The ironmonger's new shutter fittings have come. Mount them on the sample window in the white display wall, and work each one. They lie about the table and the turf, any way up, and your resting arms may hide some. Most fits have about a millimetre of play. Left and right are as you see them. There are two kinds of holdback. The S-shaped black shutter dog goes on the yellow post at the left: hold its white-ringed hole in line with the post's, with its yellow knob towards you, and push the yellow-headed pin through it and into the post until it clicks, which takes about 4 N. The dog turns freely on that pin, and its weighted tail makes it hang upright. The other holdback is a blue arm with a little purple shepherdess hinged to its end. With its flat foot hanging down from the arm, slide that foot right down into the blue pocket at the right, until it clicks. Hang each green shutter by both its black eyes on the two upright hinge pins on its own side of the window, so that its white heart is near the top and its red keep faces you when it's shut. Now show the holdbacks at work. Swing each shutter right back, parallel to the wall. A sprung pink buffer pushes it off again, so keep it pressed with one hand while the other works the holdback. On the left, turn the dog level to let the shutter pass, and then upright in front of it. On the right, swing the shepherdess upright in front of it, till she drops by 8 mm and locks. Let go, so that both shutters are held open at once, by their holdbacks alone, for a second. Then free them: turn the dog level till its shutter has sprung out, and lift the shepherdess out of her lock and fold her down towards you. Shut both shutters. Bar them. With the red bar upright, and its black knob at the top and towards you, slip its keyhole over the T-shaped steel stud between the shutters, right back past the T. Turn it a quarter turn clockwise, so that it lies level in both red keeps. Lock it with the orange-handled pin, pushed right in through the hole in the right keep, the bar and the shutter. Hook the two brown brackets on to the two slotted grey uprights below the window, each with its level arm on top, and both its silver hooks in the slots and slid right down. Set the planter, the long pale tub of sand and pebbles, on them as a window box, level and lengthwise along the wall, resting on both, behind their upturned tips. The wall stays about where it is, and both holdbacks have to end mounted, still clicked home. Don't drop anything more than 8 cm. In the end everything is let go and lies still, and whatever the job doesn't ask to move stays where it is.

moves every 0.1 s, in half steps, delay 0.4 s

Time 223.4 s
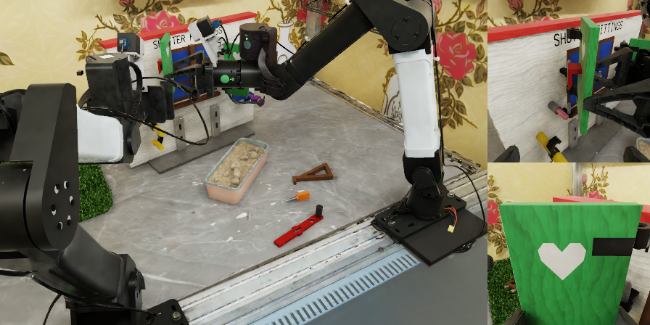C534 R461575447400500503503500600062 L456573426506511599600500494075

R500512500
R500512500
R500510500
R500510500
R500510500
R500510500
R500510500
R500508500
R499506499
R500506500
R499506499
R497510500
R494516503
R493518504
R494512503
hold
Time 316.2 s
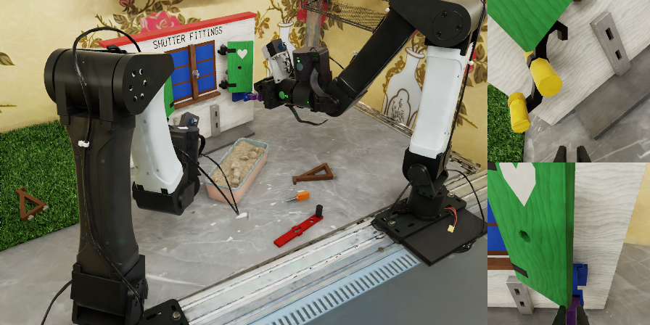C534 R508596480437520575577501564008 L456616431461526588582553520010

R509534495
R507532496
R507534493
R507536493496500496500
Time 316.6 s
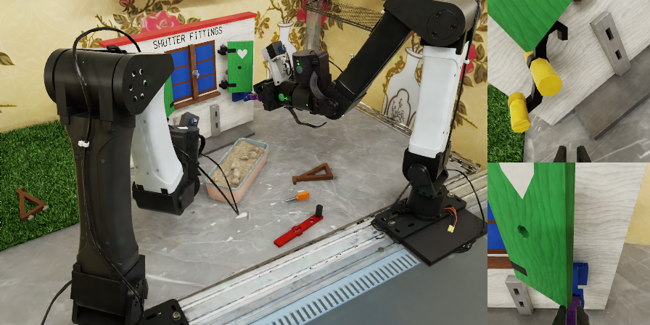C534 R508597480437519575577501564008 L456616431461526588582553520010

R507536493496500496500
R509536495496500496500
R507538496494500494500
R506538494494500494500
R507538493494500494500
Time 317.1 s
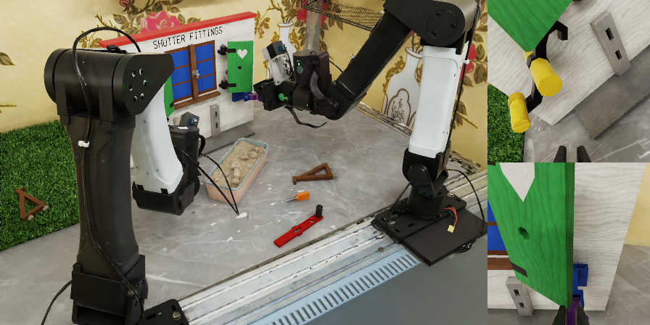C534 R508597480437518576577502564008 L456616431461526588582553520010

R506538494494500494500
R506538494494500494500
R507538493494500494500
R507536493494500494500
R506536494494500494500
R507536493494500494500
R509536495494500494500
R509536495494500494500
R507536493494500494500
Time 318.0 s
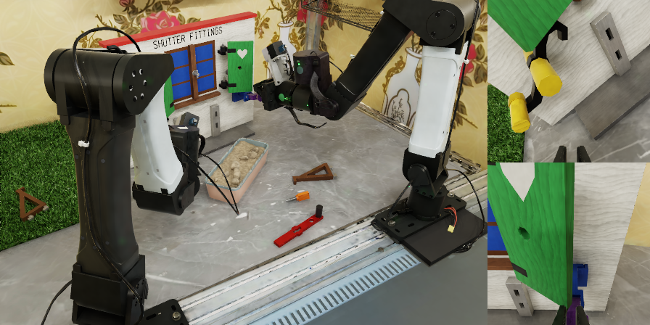C534 R508597480437518576577502564008 L456616431461526588582553520010

R507536493494500494500
R507536493494500494500
R506536494494500494500
R507536493494500494500
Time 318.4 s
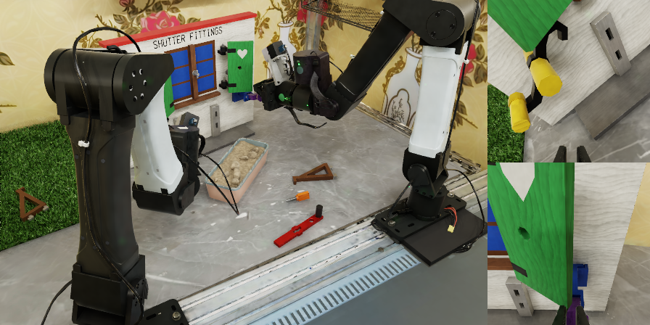C534 R508597480437518576577502564008 L456616431461526588582553520010

R507536493494500494500
R507536493494500494500
R507536493494500494500
R509536495494500494500
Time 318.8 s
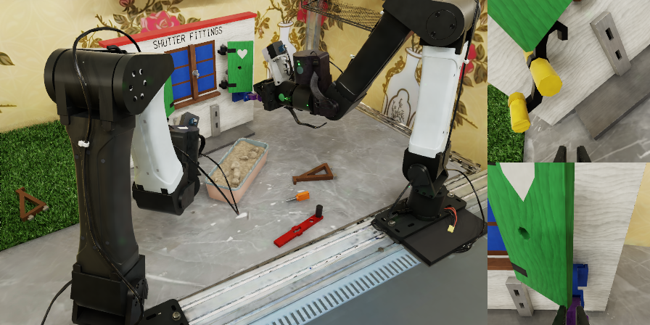C534 R508597480437518576577502564008 L456616431461526588582553520010

R507532496496500496500
R503520497
R500510497
R500506497
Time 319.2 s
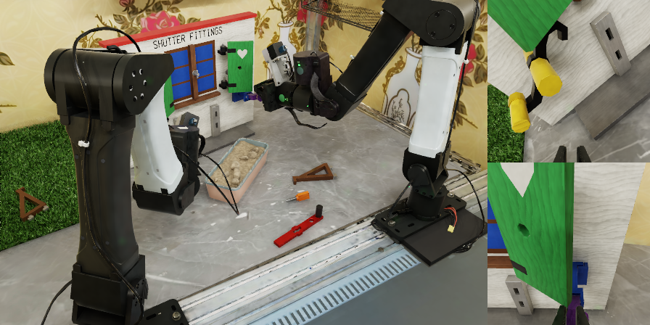C534 R509599479437520575577501564008 L456616431461526588582553520010

R501508499
R501510499
R501510499
R514488489499498499500 L502470493509506489491
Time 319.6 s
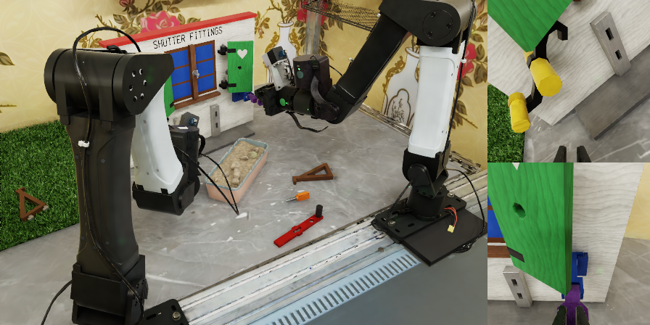C534 R509600479438521575577501564008 L456616431461526588582553520010

R526466481497496497500 L507440487516512479491
R540444467497482494500 L509412486523520469500
R550430463499470493500 L509398489528522462500
R545448466495458489492 L503408497524526461500
R528476465489448480492 L503424500518528461500
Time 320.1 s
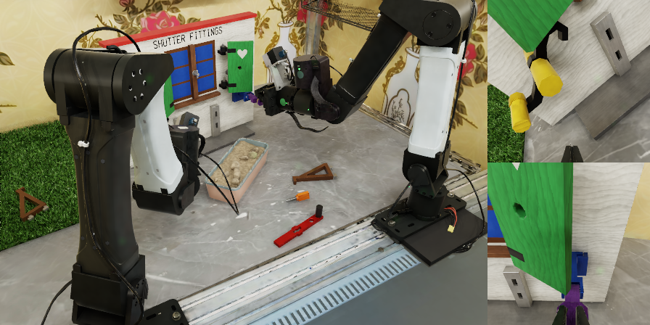C534 R510600478438521575577501564008 L456615430462526589583552520001

R505492473486440477500 L501428507516532462500
R488480481488436478500 L500424514518532461500
R475462494490438484500 L498416524522532462500
R468462498492440486500 L498408530523532464500
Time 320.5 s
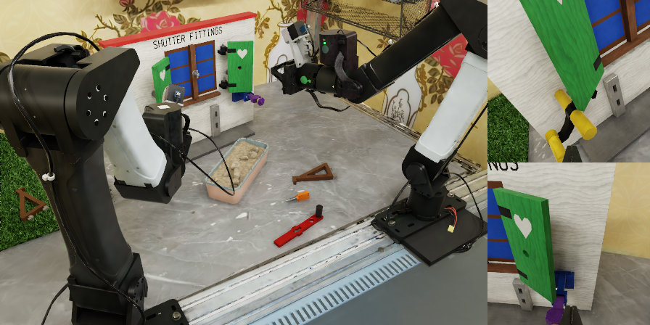C534 R520584476430519569570500571000 L455595430475514596592533519000

R468482495490450487500 L501420527521530469500
R463490505488450487500 L503432533516528474500
R461486515489452488500 L505442537515524478500
R463478522492458491500 L505454537510520482500
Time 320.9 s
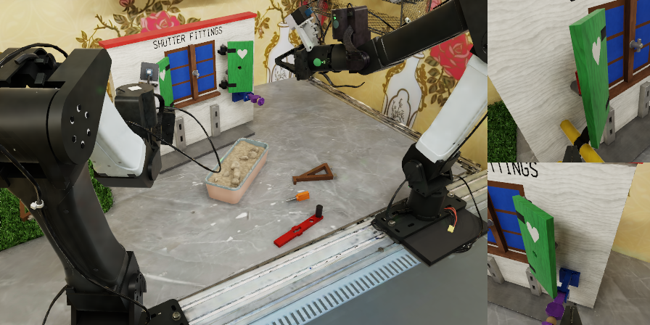C534 R520578479419525552554497584000 L452586432486509599598517512000

R463486513492464494500 L503478538505514487500
R463498502492470494500 L503490535500510492500
R462504501490474496500 L501496533500508494500
R466506499493480496500 L498494527500506494500
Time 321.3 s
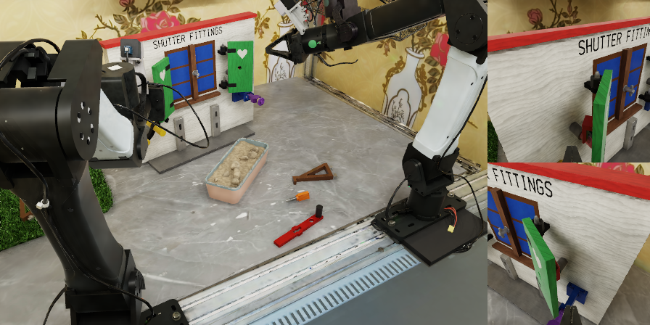C534 R513573486411531533534497594000 L451575439497500600600504503000

R472506497496484498500 L498494516
R473506489496488498500 L497492508
R472504488496488501500 L498492504
R473502492496490501500 L497492503
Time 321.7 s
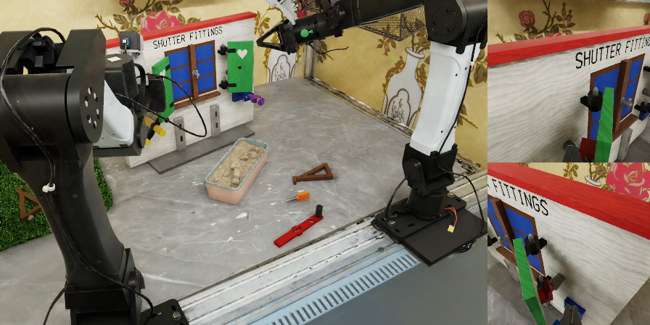C534 R509572489409534524525498597000 L451575443500500600600502500000

R473502495499492501500 L497492503
R475500497499492501500 L497492503
R477498497499494501500 L497492503
R483494500 L497492503
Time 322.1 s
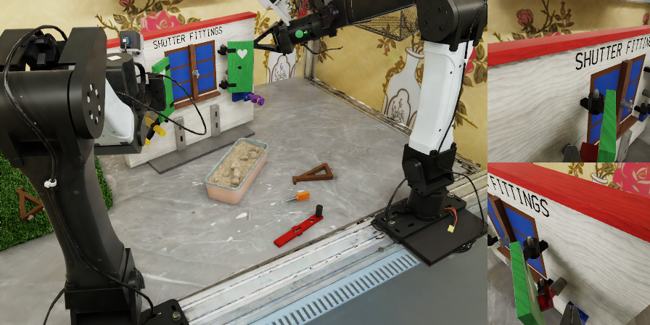C534 R506573489409535521522499597000 L451575444501501600600501499000

R489492500 L497494503
R492492500 L499496501
R492492500
R492494500
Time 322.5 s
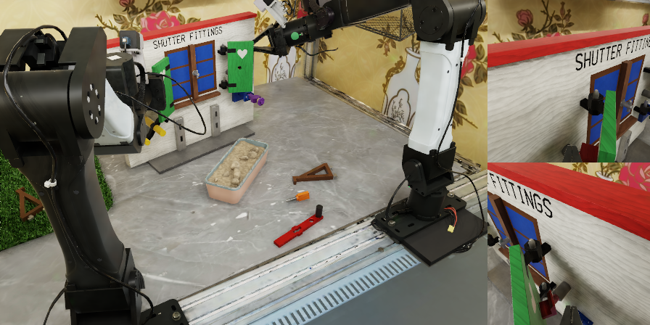C534 R503575489409536519521500598000 L451574444501500600600501499000

R492494500
R492494500
R492494500
R492494500
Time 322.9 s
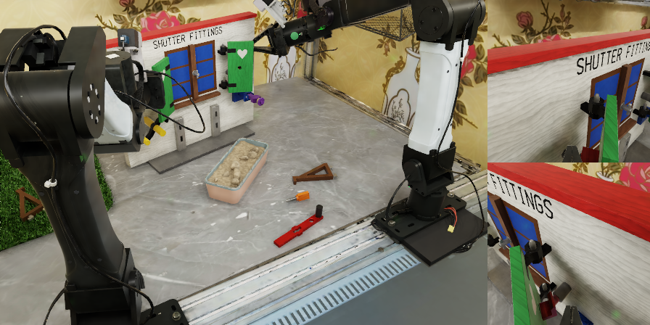C534 R503574489409536519520500598000 L451574445502500600600500498000

R492494500
R493496498
R496498496
R499500496
R499500496
R499500496
R499500496
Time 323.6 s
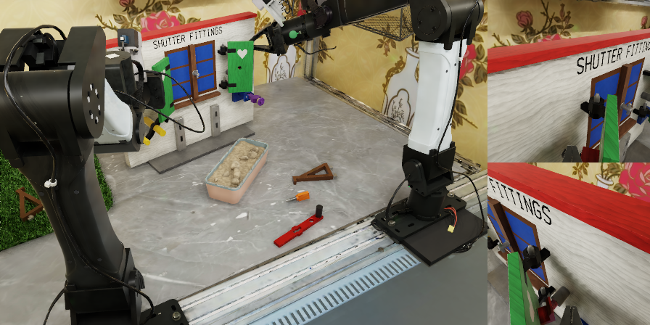C534 R502574489408535519520500598000 L451574445502500600600500498000

R499500496
R499500496
R499500496
R499500496
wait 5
